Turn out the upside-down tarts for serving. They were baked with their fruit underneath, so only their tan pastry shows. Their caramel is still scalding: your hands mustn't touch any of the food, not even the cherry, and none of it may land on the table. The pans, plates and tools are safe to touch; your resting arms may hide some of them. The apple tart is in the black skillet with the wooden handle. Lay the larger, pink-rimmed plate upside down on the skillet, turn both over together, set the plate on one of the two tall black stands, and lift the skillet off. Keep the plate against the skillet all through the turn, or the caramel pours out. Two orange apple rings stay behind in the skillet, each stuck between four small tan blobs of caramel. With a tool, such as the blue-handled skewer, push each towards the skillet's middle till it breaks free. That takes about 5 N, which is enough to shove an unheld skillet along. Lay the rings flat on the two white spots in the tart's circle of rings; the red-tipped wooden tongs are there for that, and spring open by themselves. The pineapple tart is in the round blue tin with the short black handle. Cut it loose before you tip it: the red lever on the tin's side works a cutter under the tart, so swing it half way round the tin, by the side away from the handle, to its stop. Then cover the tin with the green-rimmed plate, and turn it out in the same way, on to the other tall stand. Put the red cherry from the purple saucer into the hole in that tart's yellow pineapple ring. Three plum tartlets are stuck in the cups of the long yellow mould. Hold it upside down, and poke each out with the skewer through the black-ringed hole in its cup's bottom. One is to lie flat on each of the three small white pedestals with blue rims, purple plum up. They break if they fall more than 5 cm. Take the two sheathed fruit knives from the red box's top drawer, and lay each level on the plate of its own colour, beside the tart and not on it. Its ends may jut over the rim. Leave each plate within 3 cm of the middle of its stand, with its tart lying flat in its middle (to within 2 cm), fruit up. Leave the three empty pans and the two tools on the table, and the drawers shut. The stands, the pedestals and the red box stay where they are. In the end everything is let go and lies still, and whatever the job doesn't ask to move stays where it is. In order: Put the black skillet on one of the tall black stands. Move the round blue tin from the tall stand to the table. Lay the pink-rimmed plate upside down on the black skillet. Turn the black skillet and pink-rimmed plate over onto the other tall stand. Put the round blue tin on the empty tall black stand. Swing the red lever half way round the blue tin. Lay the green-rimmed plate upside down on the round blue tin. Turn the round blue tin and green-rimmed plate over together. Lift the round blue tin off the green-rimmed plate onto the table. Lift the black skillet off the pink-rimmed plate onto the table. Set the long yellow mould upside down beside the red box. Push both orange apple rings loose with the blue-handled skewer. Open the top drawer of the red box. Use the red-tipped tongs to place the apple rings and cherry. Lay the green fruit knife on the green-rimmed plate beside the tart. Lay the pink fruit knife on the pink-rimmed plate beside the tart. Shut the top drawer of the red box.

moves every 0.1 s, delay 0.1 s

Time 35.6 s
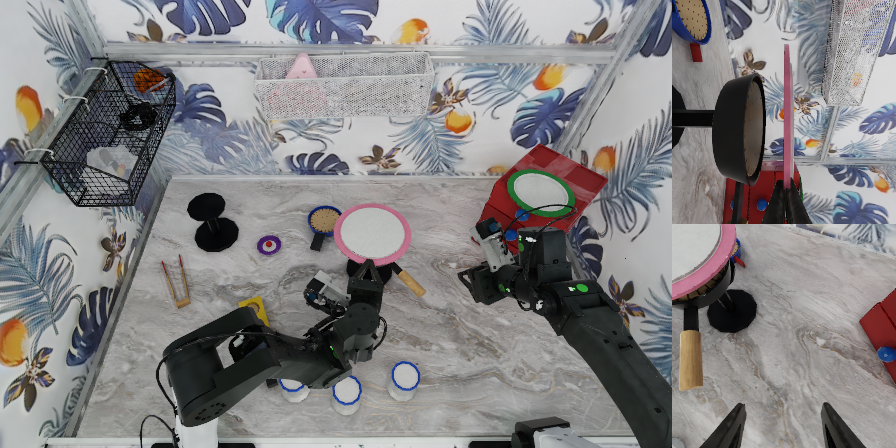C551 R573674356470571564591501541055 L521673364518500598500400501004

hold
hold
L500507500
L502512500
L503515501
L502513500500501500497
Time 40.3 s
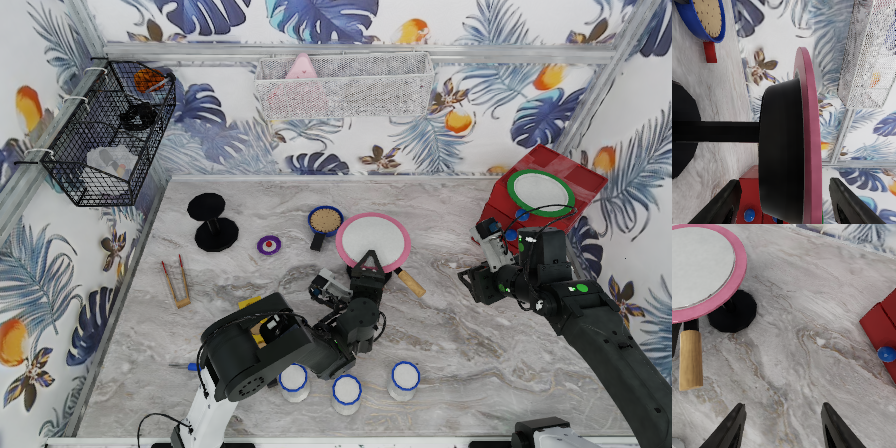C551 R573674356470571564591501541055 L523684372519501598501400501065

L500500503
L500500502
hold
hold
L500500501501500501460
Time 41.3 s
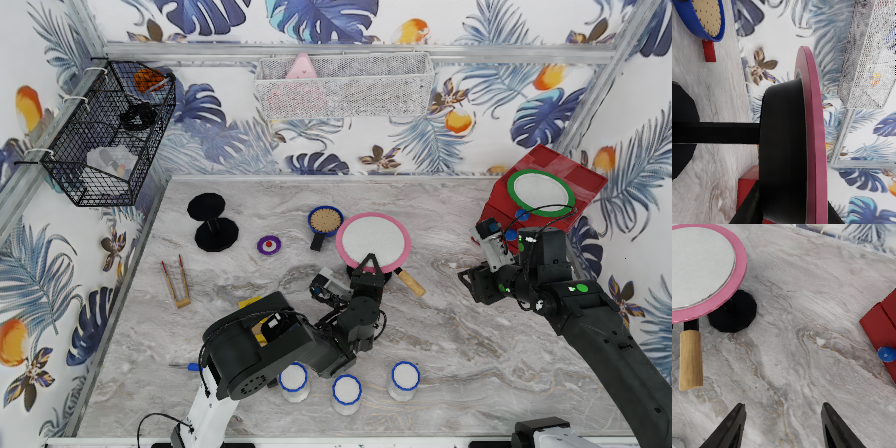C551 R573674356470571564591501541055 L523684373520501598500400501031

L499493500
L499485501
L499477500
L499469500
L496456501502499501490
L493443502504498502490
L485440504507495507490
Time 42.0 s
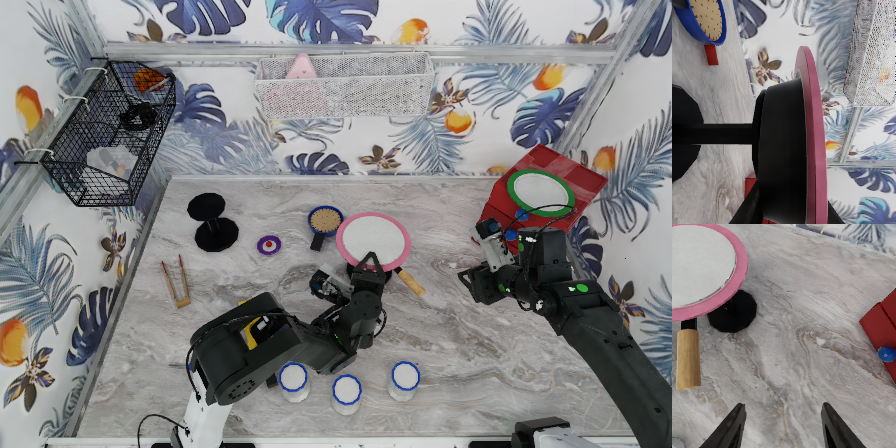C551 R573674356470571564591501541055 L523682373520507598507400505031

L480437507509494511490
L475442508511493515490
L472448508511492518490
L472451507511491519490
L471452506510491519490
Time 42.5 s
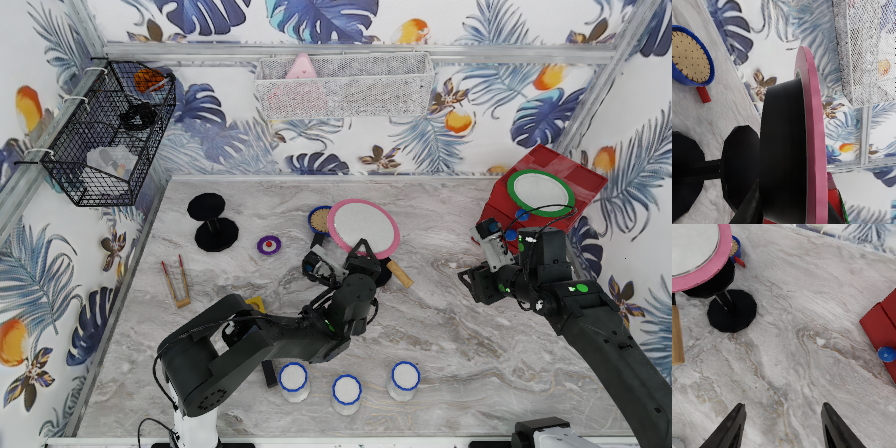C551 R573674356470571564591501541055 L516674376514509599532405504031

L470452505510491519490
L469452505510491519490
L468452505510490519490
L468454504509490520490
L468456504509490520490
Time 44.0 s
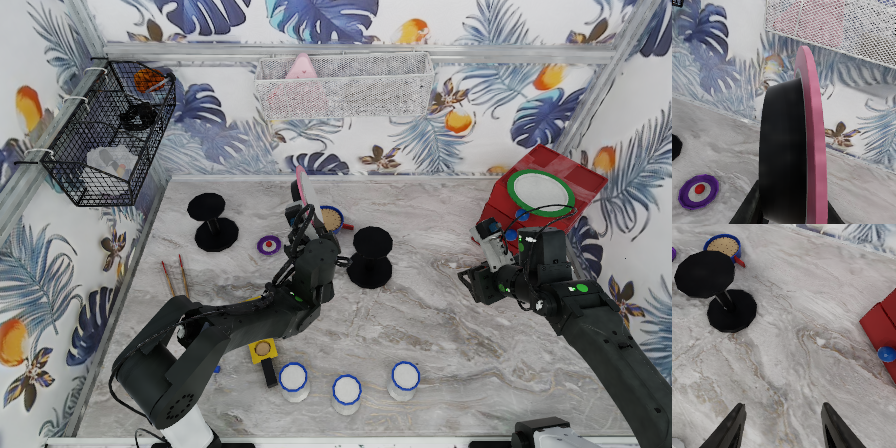C551 R573674356470571564591501541055 L487665387485509598595474517031

L468462501505491521490
L468462500505491520490
L469462500504491520490
L469462500504491520490
L469462500504491520490
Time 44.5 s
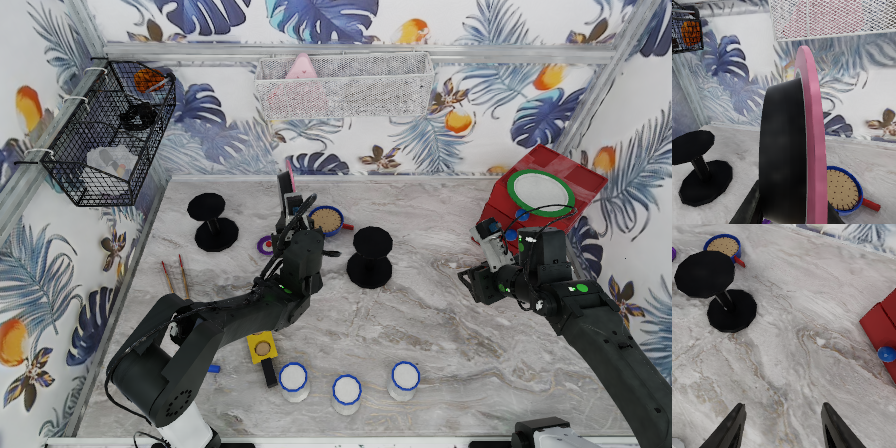C551 R573674356470571564591501541055 L477664390476509597597508524031

L469463500503491520490
L470463500503491520490
L470464500503491520490
L471464501503491520490
L471465501502491520490
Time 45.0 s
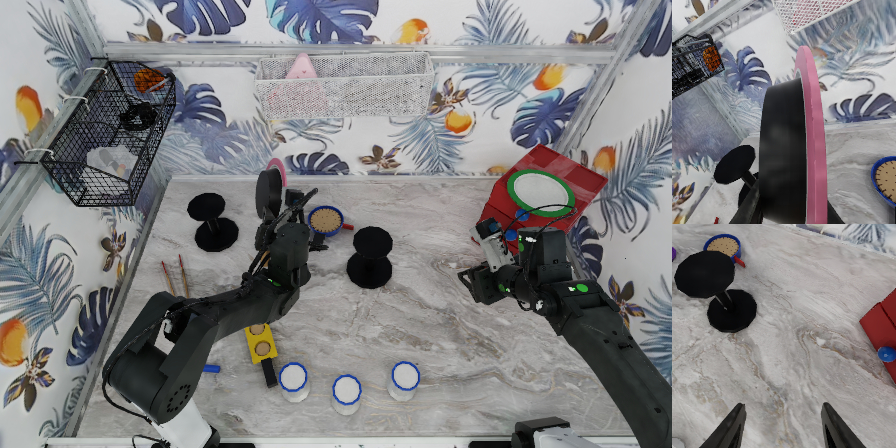C551 R573674356470571564591501541055 L467665393467509594587540527031

L471466502502491520490
L472467503502491520490
L472468504502491520490
L473470504501491520490
L474471505501491520490
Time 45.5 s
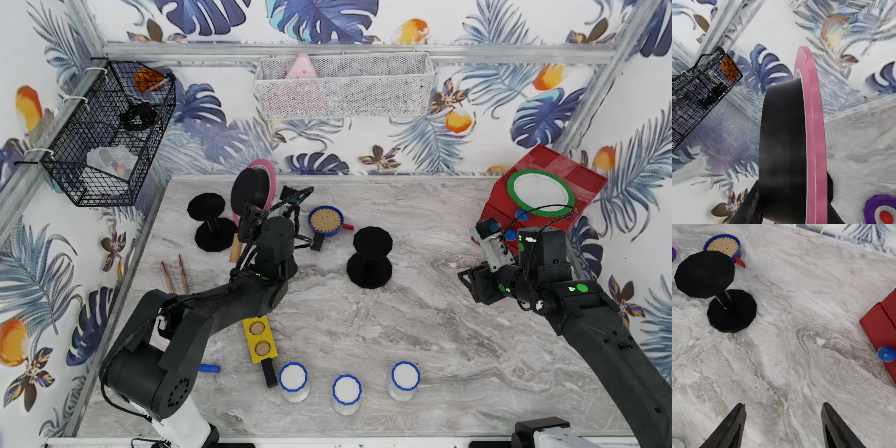C551 R573674356470571564591501541055 L456665395458509590568568526031

L474471506501491519490
L475469506502492519490
L474468506502492519490
L475467506502492519490
L475468507501492518490
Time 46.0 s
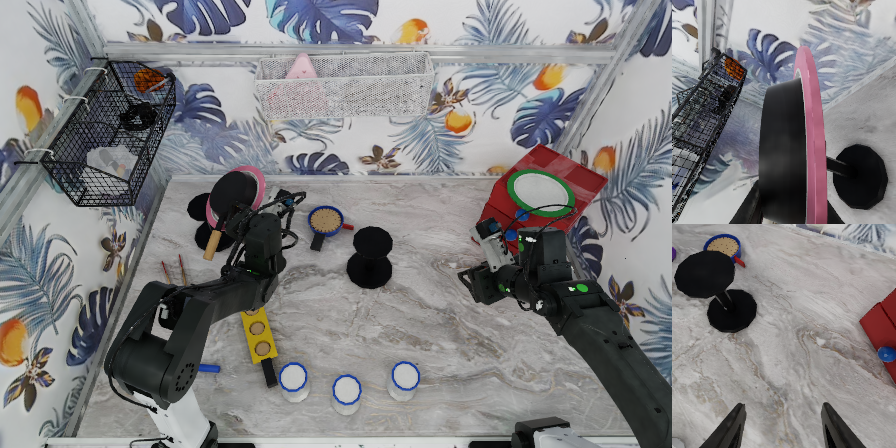C551 R573674356470571564591501541055 L446668398449509586542589516031

L476468507501492518490
L476470507501492518490
L475471507501492519490
L475474507500491519490
L477474506501492517490
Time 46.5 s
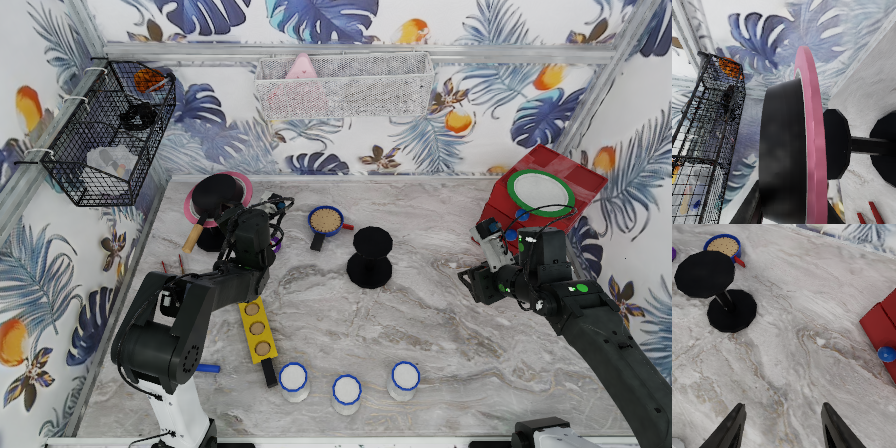C551 R573674356470571564591501541056 L436672401442509581516599501031

L483471504505493512490
L489471502509495507490
L494472501512496503490
L496473501514497501490
L496474500514497500490
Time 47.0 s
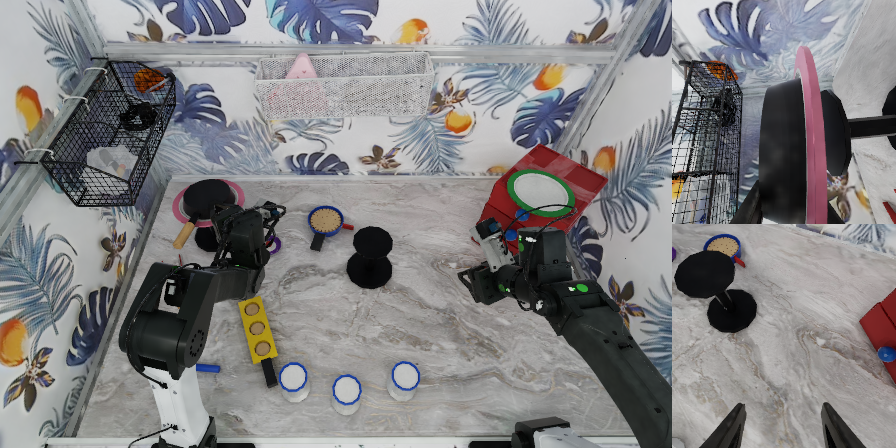C551 R573674356470571564591501541056 L431676402438508578499599489031

L495475499514496499490
L495476498514496499490
L495477498514496498490
L495477498514496498490
L495475497514497498490
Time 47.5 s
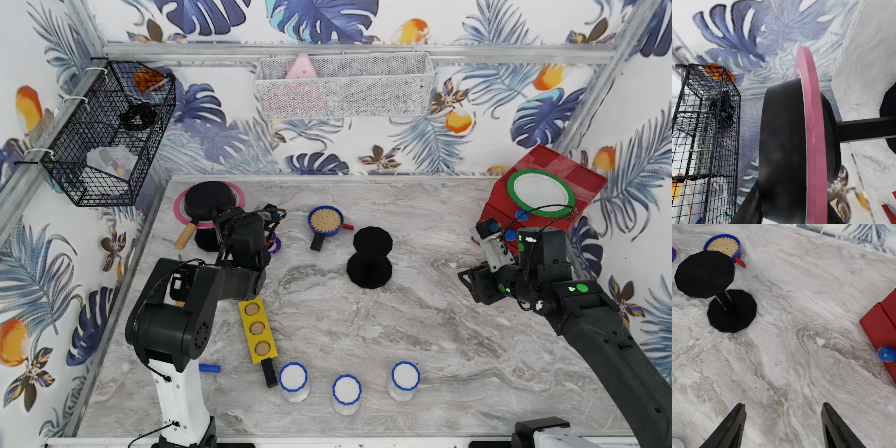C551 R573674356470571564591501541056 L431678403438507578497599489031

L495473497514497498490
L496472496514497498490
L496472496514497498490
L497473496513497498490
L497474496513497497490
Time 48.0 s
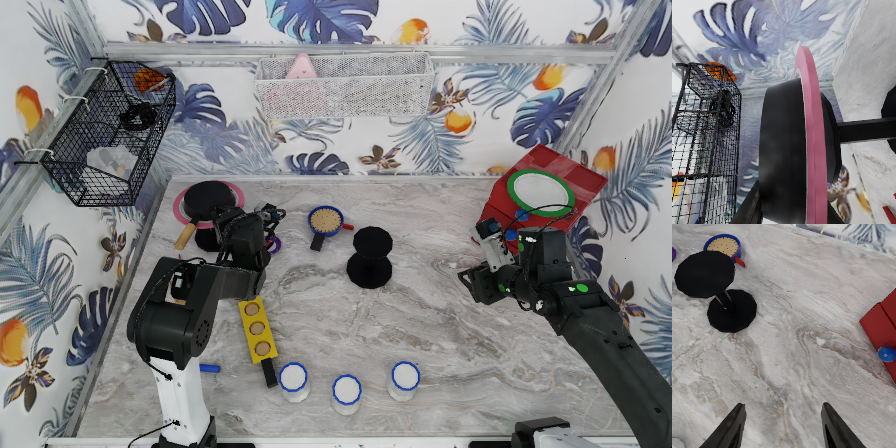C551 R573674356470571564591501541056 L431678404438506578497599490031

L497475496513497497490
L497475496513497497490
L497475496513497497490
L497475496513497497490
L497475496513497497490
L497476496512497498490
L498479497511498498490
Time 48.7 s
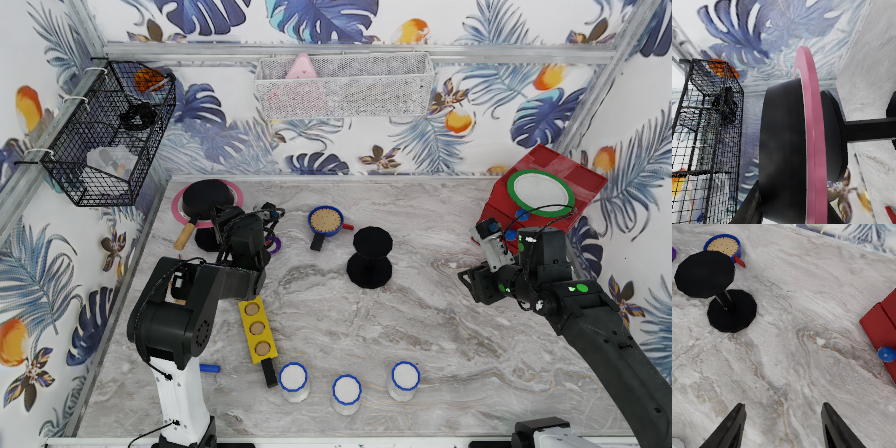C551 R573674356470571564591501541056 L430677403436504577498600493031

L499482498509499498490
L500485499507500499490
L501487499506501499490
L501487499506501499490
L501487499505501499490
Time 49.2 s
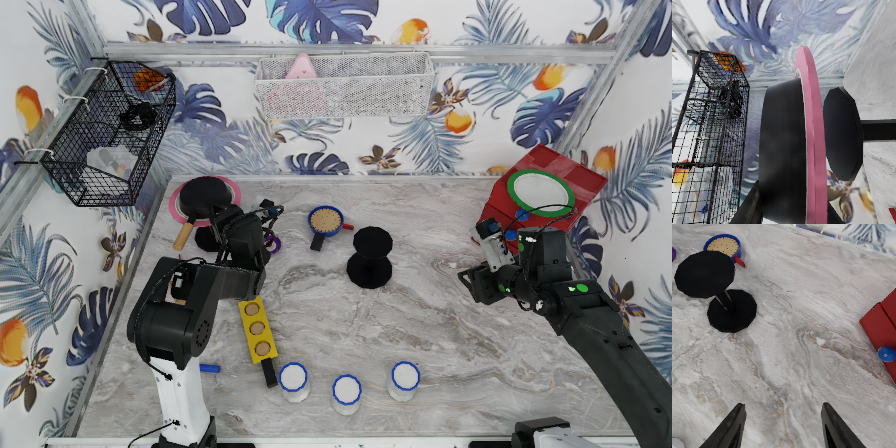C551 R573674356470571564591501541056 L430675403435502576498600496031

L501488499505501499490
L501488499505501499490
L501488499505501499490
L501488499505501499490
L501488499505501499490
L501489499505501499490
L501490499504501499490
L501491500503501499490
L501492500
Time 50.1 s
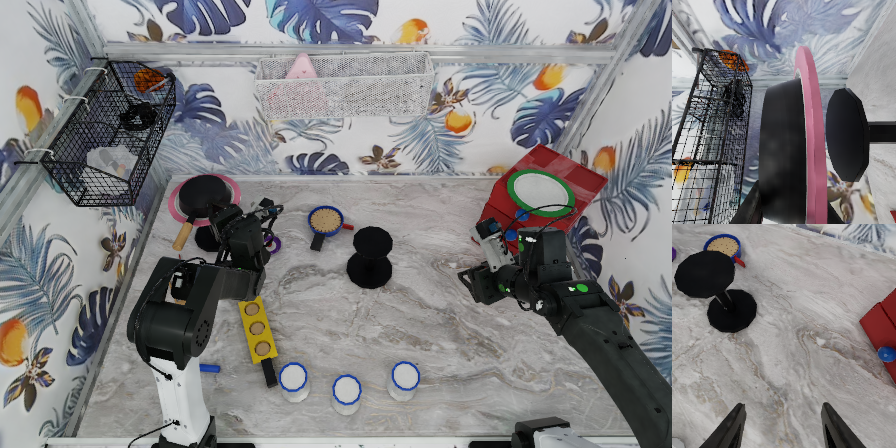C551 R573674356470571564591501541056 L430674403435500576499600499031

L501492500
L502500499
L504508497
L504508498
L504514499
L504519501
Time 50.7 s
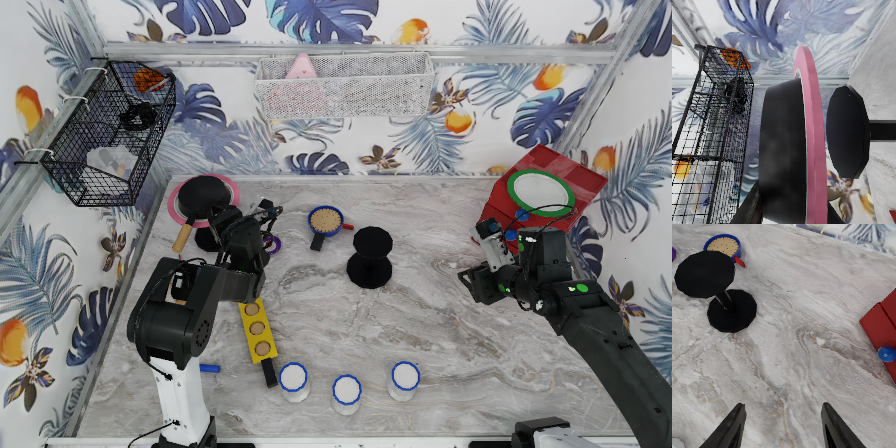C551 R573674356470571564591501541056 L430674402435498576499600502031

L504524501498500499490
L503522501497500499490
L503519500
L503518501
L503520501
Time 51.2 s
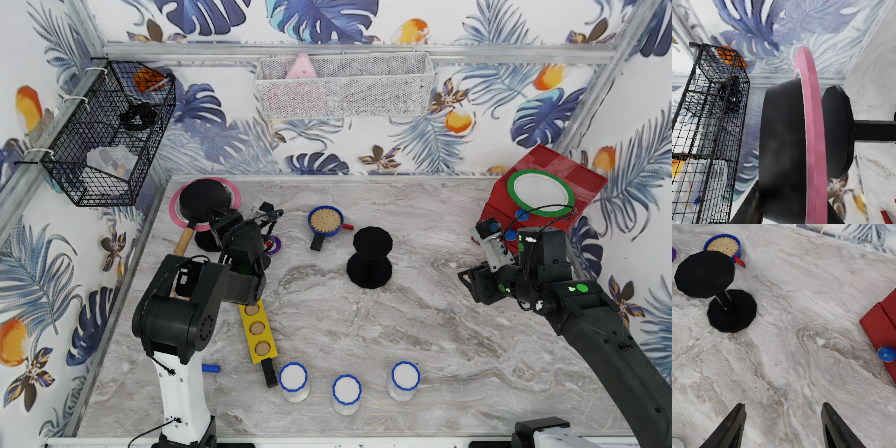C551 R573674356470571564591501541056 L429677402435499576500600502031

L503520501
L503519501
L503518502
L503516501
L502514501
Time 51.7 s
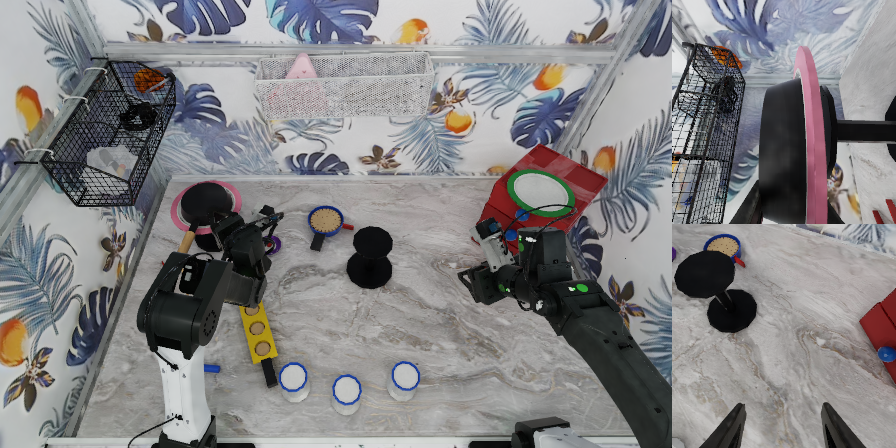C551 R573674356470571564591501541056 L429681402435499576500600501031

L502511501
L502511501
L503511501
L503512501
L503512501
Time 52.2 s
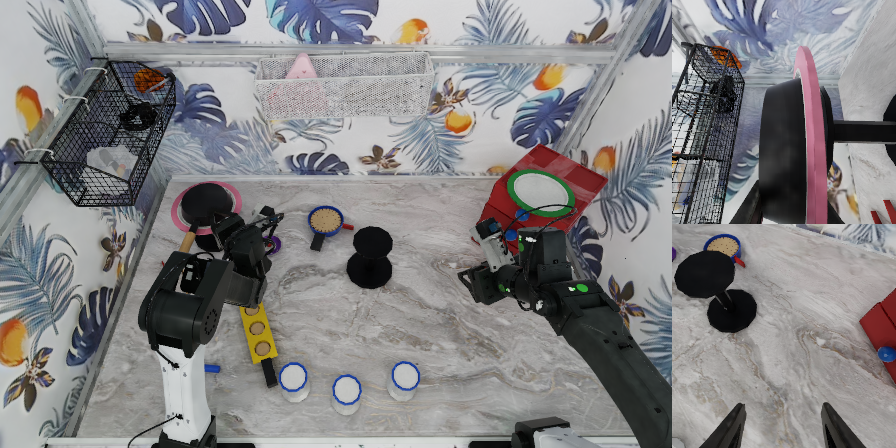C551 R573674356470571564591501541056 L429681402435499576500600502031

L503512501
L503512501
L503512501
L502511501
L502506500
L502502500
L502500500
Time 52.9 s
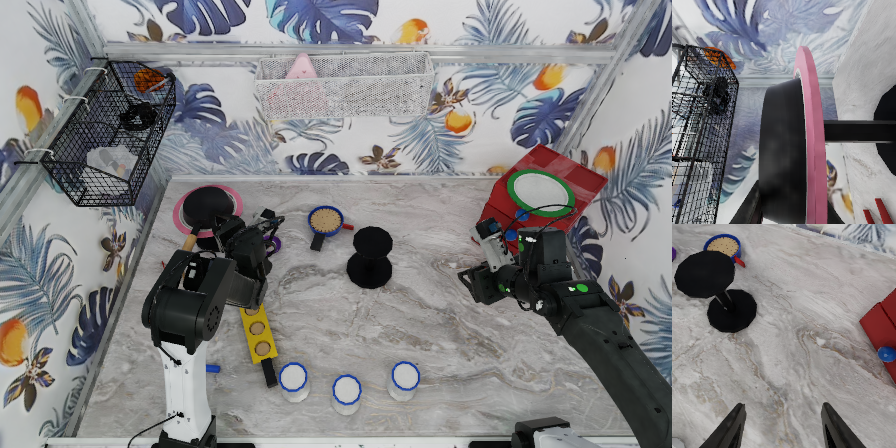C551 R573674356470571564591501541056 L429684402435500576500600500031

L502500500
L502500500
L502500500
L502500500
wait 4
L500500500500500500540
L500500500500500500540
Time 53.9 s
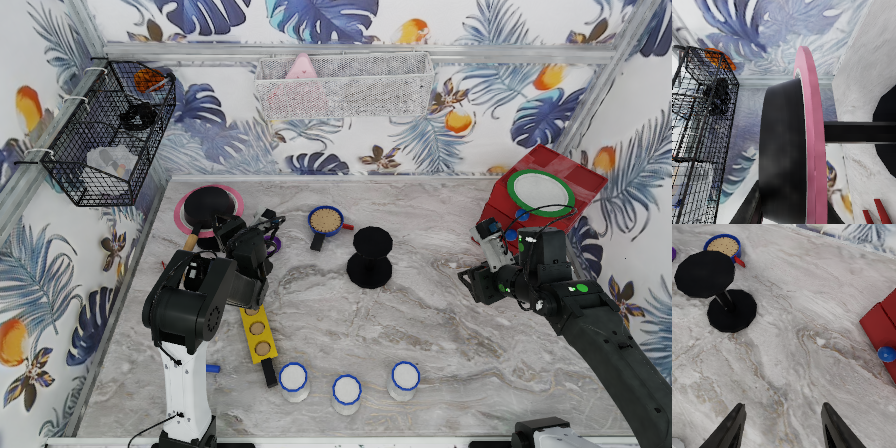C551 R573674356470571564591501541056 L430684402435500576500600500034

L500500500500500500538
L500505500497500501507
L500507500495500501500
L500508500495500501500
L500509500495500502500
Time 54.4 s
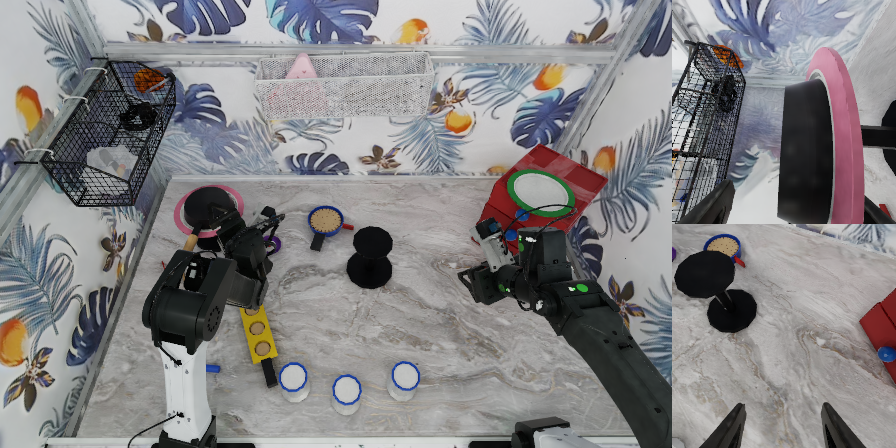C551 R573674356470571564591501541056 L430681402435497576502600505075

L500509500495500502500
L505511494494500502500
L510514488493500502500
L518516479493500502500
L522514472493500502500
L527510469494500497500
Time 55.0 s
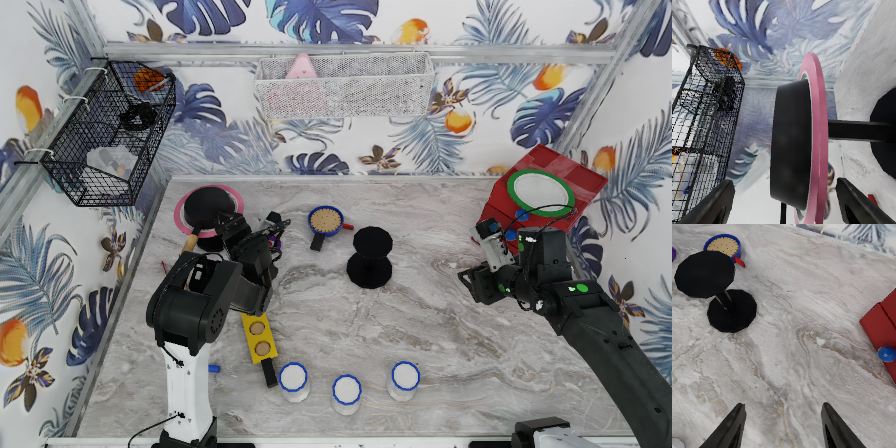C551 R573674356470571564591501541056 L436685398436499577501600503075

L529506470495500492500
L521504478496499492500
L516513487493499488500
L512524494489499485500
L515527499487500481500
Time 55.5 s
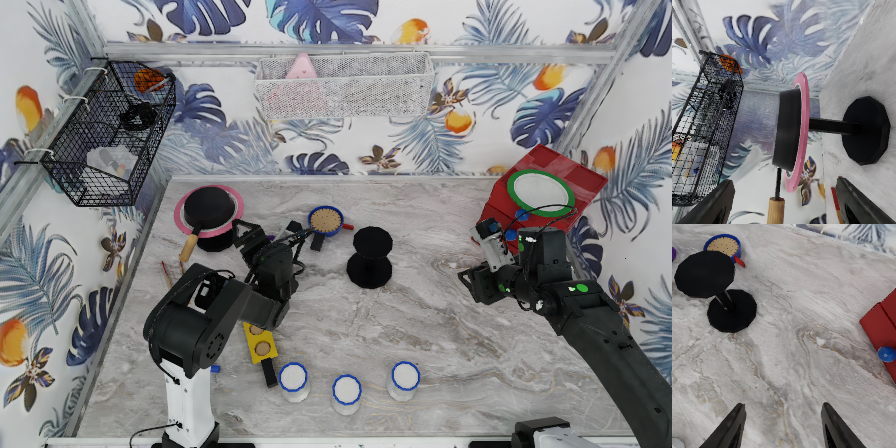C551 R573674356470571564591501541056 L447683391439505579514599505075

L518524501487501478500
L522525500487503477494
L521530497486504477494
L521532496485505476493
L522531495485505476500
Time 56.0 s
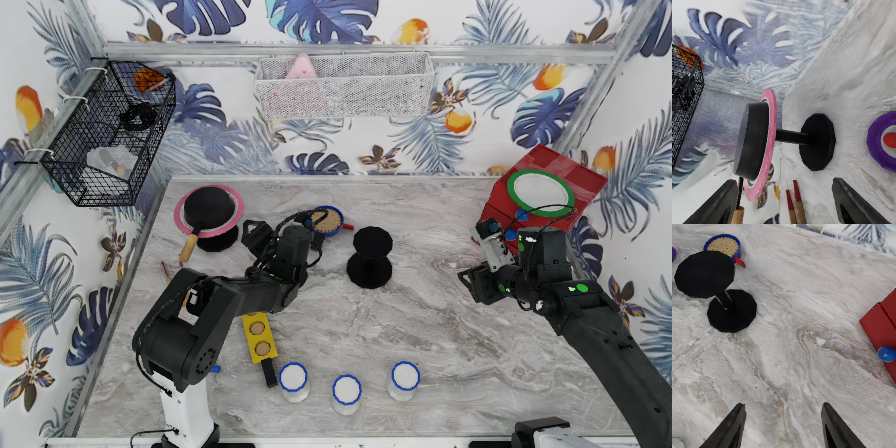C551 R573674356470571564591501541056 L455688394446526580543590500069

L523526495486505475495
L524523495487505475500
L524523495487505475494
L525522495488505475500
L525522495488505475494
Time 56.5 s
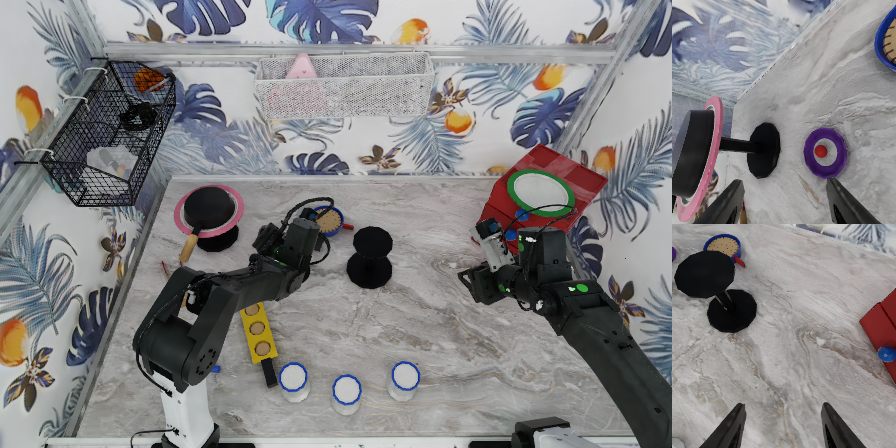C551 R573674356470571564591501541056 L465694396463547580569571490060

L525522495488505475500
L525523495487505475495
L525524496487506475500
L525526496487506476500
L523529495486506476500
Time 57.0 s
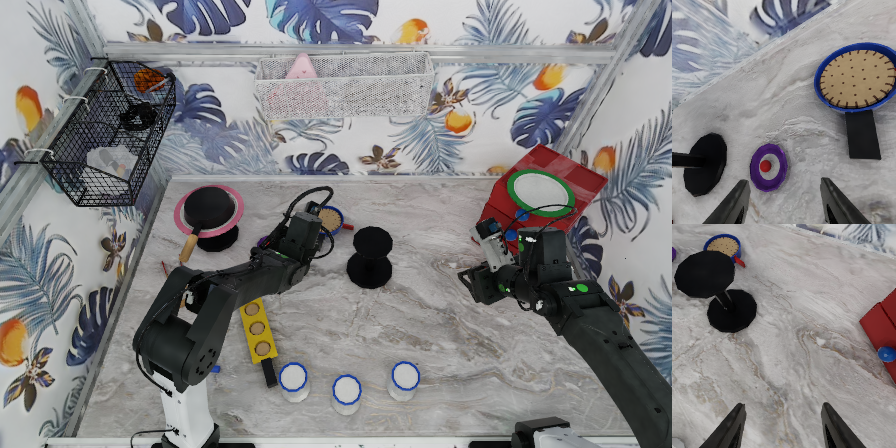C551 R573674356470571564591501541056 L477696397488559580588543482053

L514527495487504484500
L512525495488503485500
L512521497490503486500
L512520497490503486500
L507518498492502490500
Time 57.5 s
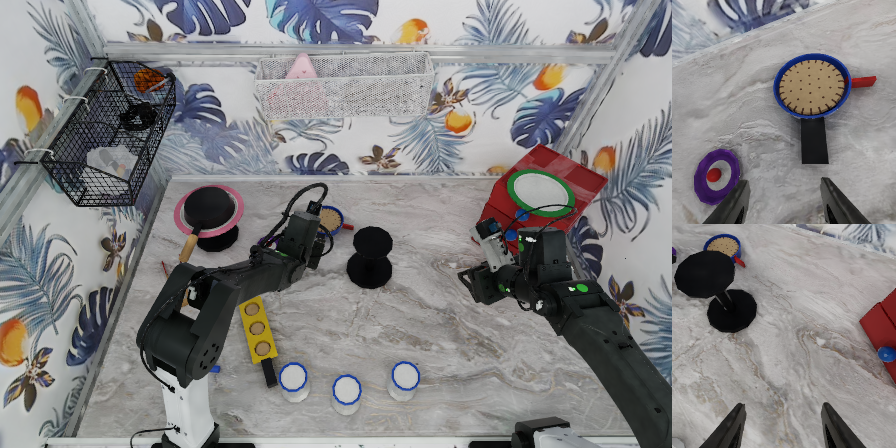C551 R573674356470571564591501541056 L485701397508566575595518474053

L506516498492502492500
L505515498493502492500
L504516498492502492500
L504517498492502492500
L504518498492502493500
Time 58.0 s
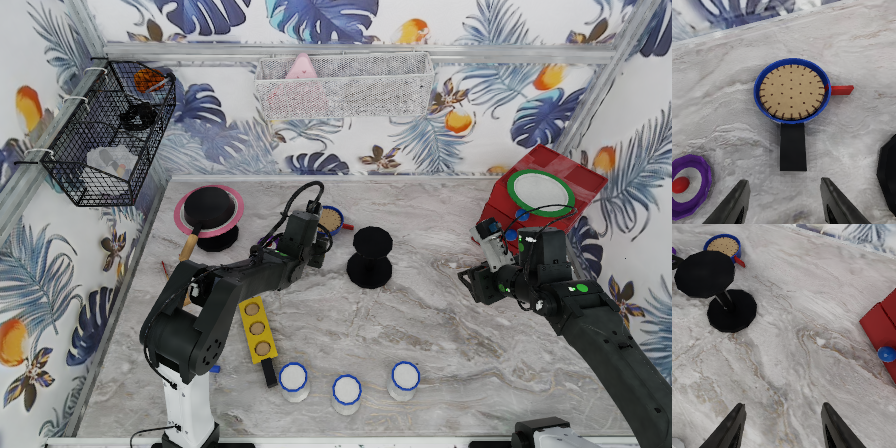C551 R573674356470571564591501541056 L488702398517566574596506473053

L503516498493502495500
L500514497494501497500
L497512498494501499500
L495512497494501501500
L494513497494501502500
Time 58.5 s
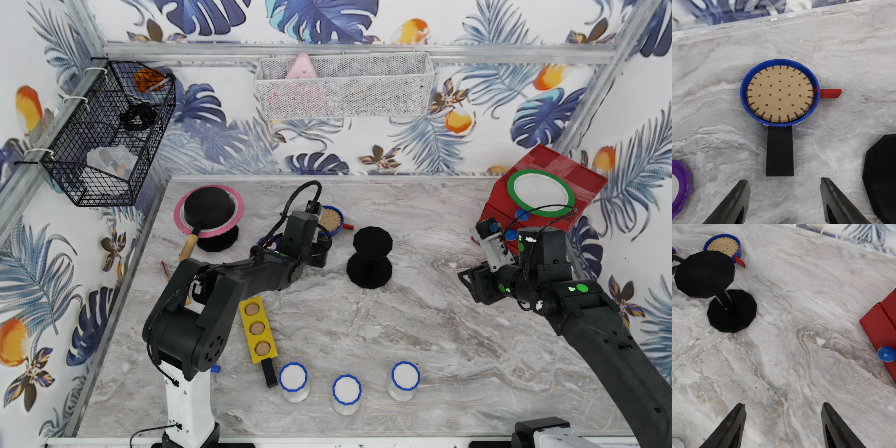C551 R573674356470571564591501541056 L490703398522565573596499472053

L494514497494500502500
L494513497494500502500
L494514496494500502500
L494514496494500502500
L494514496494501503500
L494514496494501503500
L494514496494501503500
L493514496494501503500
L494514496494500503500
L494514496494500503500
L494514496494501503500
L494514496494501503500
L494514496494501503500
L494514496494501503500
L494514496494501503500
L494514496494501503500
L494514496494500503500
L494514496494500503500
L494513496494501503500
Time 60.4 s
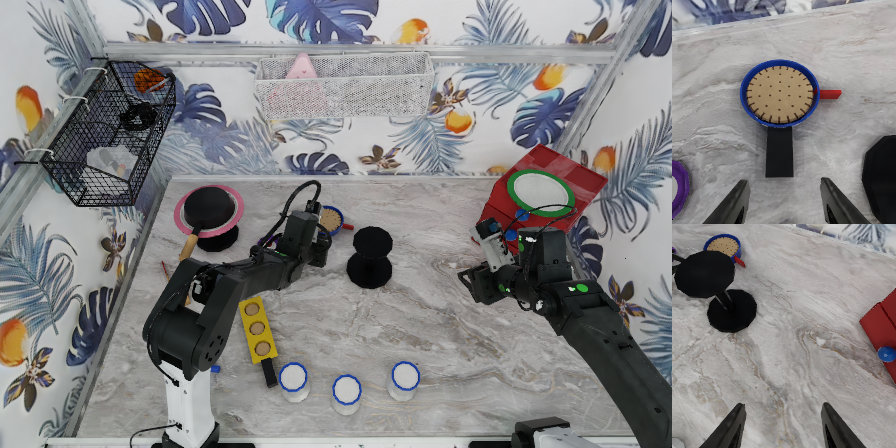C551 R573674356470571564591501541056 L491703398522565573596499472053

L494512496494501502500
L494512496494501502500
L494512495494500503500
L495513495494501503500
L495513495494501503500
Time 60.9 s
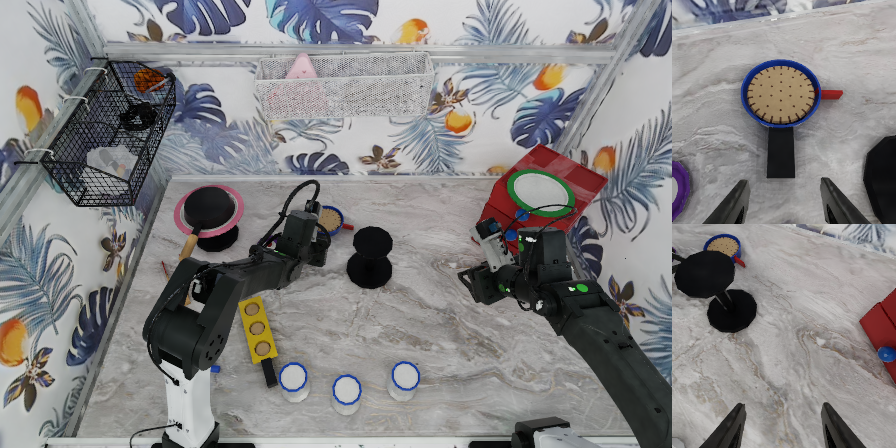C551 R573674356470571564591501541056 L490703398522565572596498472053

L495513495494501503500
L495512495494500503500
L495512495494500503500
L495511495495500503500
L495510495496501502500
L496509496496501502500
L496509496496500502500
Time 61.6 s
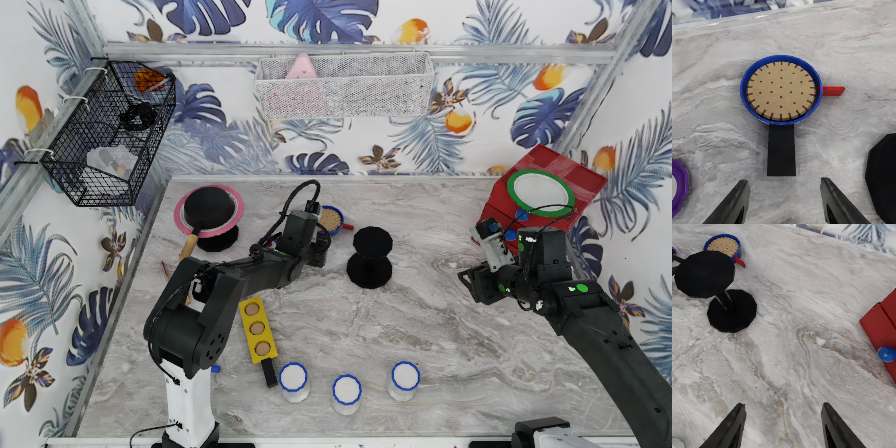C551 R573674356470571564591501541056 L490704398522566571596498472053

L496509496496500502500
L496509495496501502500
L496509495496501502500
L496509495496500502500
L496509496496500503500
L496509496496500503500
L496509496496500502500
L497508496497501502500
L497508496497501502500
L496508496497500502500
L496508496497500502500
L496508496497500502500
L496508496497500502500
L496508496497500502500
L497508496497501502500
L497509496497501502500
L496508496497501502500
L496508496497500502500
L496508496497500502500
L496508496497500502500
L496508496497500502500
L496508496497500502500
L498515502496500503500
L500520509496500503500
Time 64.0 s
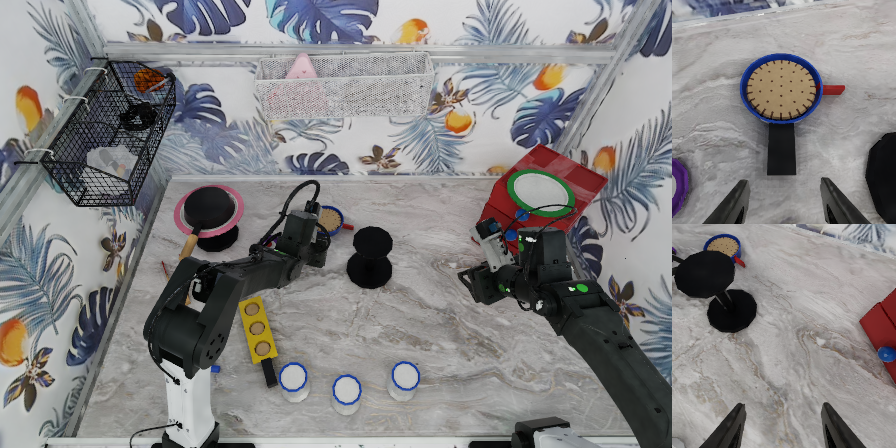C551 R573674356470571564591501541056 L490705398522567570596498472053

L501517509497500502500
L501513510
L502507510500500501500
L503505513
L503505512
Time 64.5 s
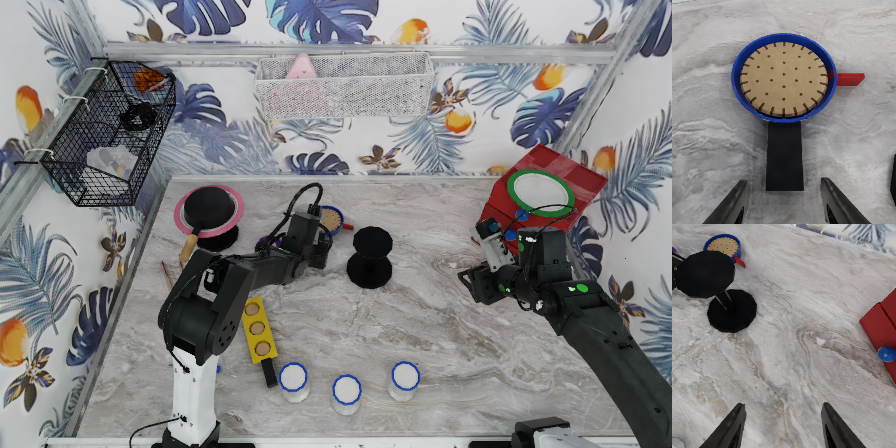C551 R573674356470571564591501541056 L490712401520571568596499472053

L502504510
L502503510500500501500
L502501508
L502501508
L501504506
